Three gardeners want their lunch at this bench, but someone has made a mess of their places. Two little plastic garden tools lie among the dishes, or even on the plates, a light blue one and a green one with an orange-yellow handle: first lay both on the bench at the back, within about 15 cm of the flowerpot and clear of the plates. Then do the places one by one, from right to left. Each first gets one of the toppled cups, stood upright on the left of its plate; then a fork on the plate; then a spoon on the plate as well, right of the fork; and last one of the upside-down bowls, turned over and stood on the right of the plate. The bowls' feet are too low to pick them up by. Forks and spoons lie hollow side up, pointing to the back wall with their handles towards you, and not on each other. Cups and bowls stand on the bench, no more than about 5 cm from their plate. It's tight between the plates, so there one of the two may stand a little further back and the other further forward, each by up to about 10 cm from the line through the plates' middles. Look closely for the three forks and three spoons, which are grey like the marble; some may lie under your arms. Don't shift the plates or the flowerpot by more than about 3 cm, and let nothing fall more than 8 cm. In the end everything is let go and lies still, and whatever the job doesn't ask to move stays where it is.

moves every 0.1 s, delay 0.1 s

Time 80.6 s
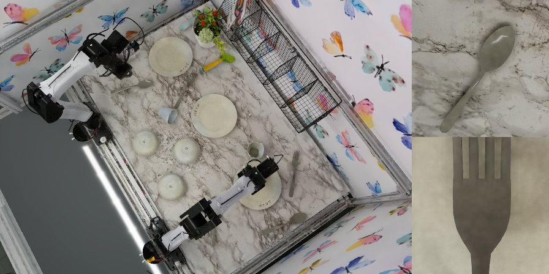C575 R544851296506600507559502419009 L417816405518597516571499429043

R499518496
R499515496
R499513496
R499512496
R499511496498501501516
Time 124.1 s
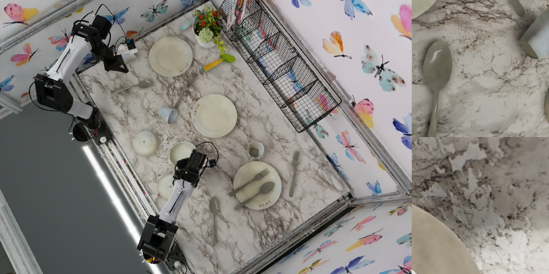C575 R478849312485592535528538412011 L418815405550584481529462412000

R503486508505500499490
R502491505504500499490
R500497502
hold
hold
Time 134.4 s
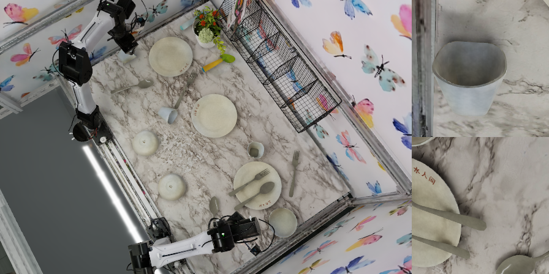C575 R527816253526595516436530429029 L411829442495600503565506424092

R472501499497491503500 L495506504501499506500
R475502499497492503500 L495506504501499505500
R478503499498493503500 L496506503500499504500
R479504499498493503500 L497505502500500503500
R479503499498494503500 L498503501
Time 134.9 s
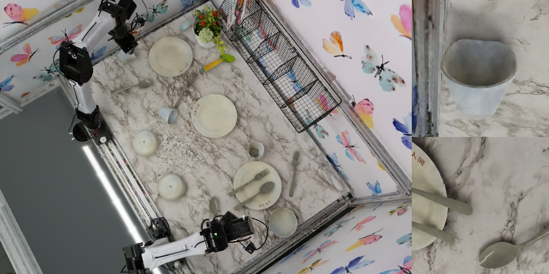C575 R521815252524596516441527424029 L409830443490599504565509425092

R479502500498494503500
R482502500498495503500
R485503499498496502500
R487504499499497502500
R489504499499497502500
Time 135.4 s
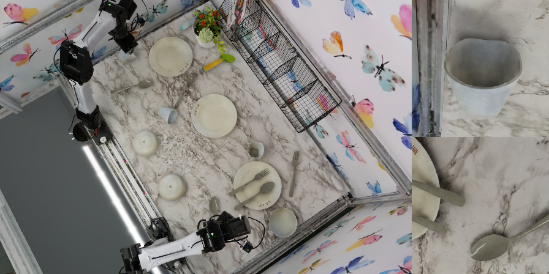C575 R518815253523596515443526422029 L409830443490599504565510425092

R489503499499497502500
R490503500499497502500
R491502500
R494501500
R497501500
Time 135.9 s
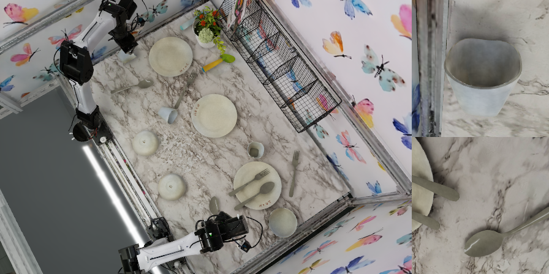C575 R516816252521597515445524420029 L409830443490599504565510425092

hold
hold
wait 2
L499512502497502502500
L498524505494503503500
L496535506492504505500
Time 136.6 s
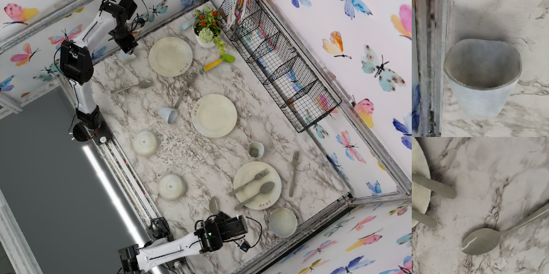C575 R515816252521597515445524420029 L409833443488599502564509423092

L495537507491504505500
L494534504492503504500
L493533501492502504500
L492529501493500503500
L491527499493500503500
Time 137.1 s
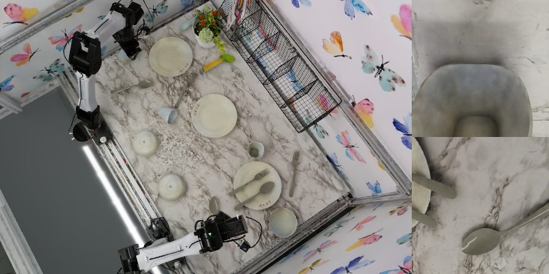C575 R515816252521597515445524420029 L409849444482598490559502420092

L491522498493499503500
L491518498494499502500
L492511498496499502500
L494506499
L494502499499499501495
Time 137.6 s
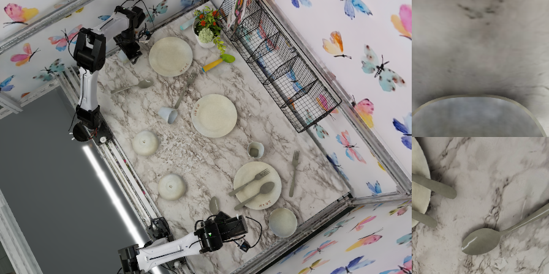C575 R515816252521597515445524420029 L408856443480597484559499419092

L495501499499499501495
L494501498499499501490
L494501498498499501490
L494501497498499501490
L494501497498499501490
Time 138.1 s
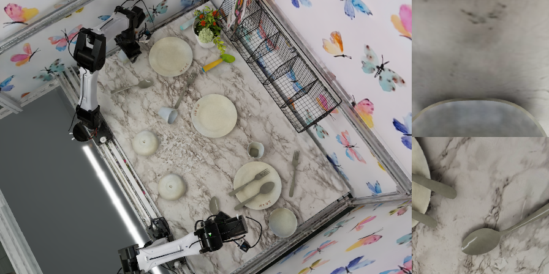C575 R515816252521597515445524420029 L408856444480597484559499420075

L495501497498499501490
L497501497499499501490
L498500497499500501490
L498500497499500501495
L498500497499500501495
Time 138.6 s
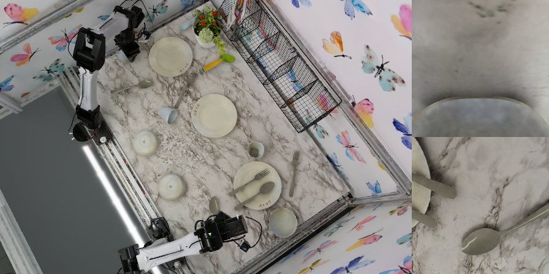C575 R515816252521597515445524420029 L407856444480597484560499420071

L498492497499500501495
L498484498499500501505
L498469498
L500454502
L503458506503500498500
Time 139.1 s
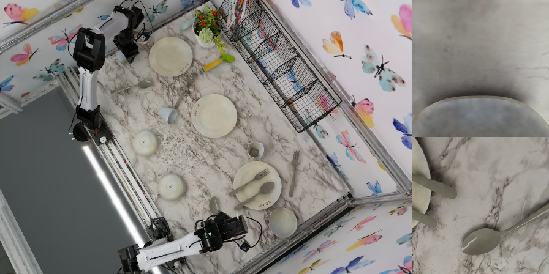C575 R515816252521597515445524420029 L406852442478595480560497420071

L503467505503500498500
L501477501503500498500
L502480502504500498500
L504481505505500497500
L504481506505500497500
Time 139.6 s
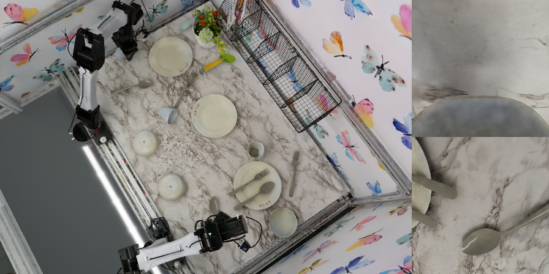C575 R515816252521597515445524420029 L406849442477595479560496420071

L504482506505500497500
L504486505504500498500
L502493503
hold
L500503500
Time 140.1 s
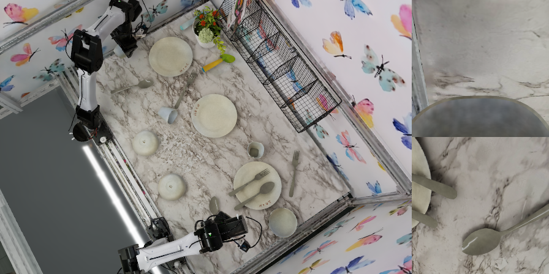C575 R515816252521597515445524420029 L406843443479596483560499420071

L501503500
L501503500
L500503500
L500503500
L501503500
L500503500
L500503500
L500503500
L500503500
L501503500
L500503500
L500503500
L500502500
L500502500
L514498496506502498500
L528494493512503497500
L529491492514503497500
L538481494519503494500
L539477498522501491500
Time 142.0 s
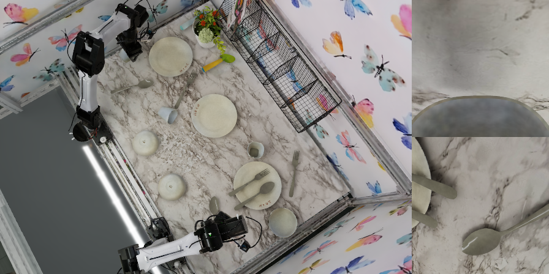C575 R515816252521597515445524420029 L415845439480597490555503417071

L535480499521500492500
L538483498521500491500
L542485497521500489500
L541485497521500489500
L543483498521499486500
